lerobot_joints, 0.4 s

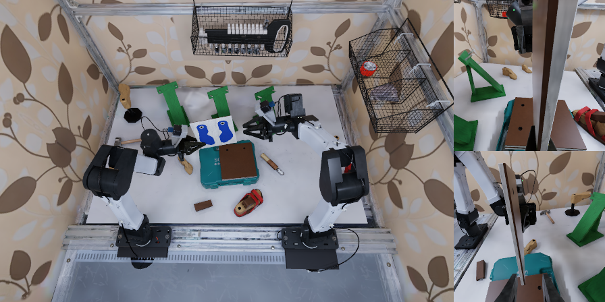R joints 11 101 69 -16 -78 -41, 346 -73 229, -5 99 -15, 99 3 -13, 25. L joints -11 105 33 73 73 -5, 312 88 184, 13 -99 1, -99 -12 7, 6. Camera -122 -27 947, 47 3 -88, 1 -100 -2
{"right_j1.pos": 10.6, "right_j2.pos": 101.3, "right_j3.pos": 68.7, "right_j4.pos": -15.9, "right_j5.pos": -77.7, "right_j6.pos": -40.5, "right_grip.pos": 26, "left_j1.pos": -10.5, "left_j2.pos": 104.5, "left_j3.pos": 33.2, "left_j4.pos": 72.6, "left_j5.pos": 72.8, "left_j6.pos": -5.2, "left_grip.pos": 6}

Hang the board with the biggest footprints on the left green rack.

{"right_j1.pos": 11.6, "right_j2.pos": 97.4, "right_j3.pos": 61.9, "right_j4.pos": -2.3, "right_j5.pos": -70.6, "right_j6.pos": -27.9, "right_grip.pos": 27, "left_j1.pos": -0.5, "left_j2.pos": 97.9, "left_j3.pos": 35.6, "left_j4.pos": 49.1, "left_j5.pos": 74.5, "left_j6.pos": 8.5, "left_grip.pos": 0}
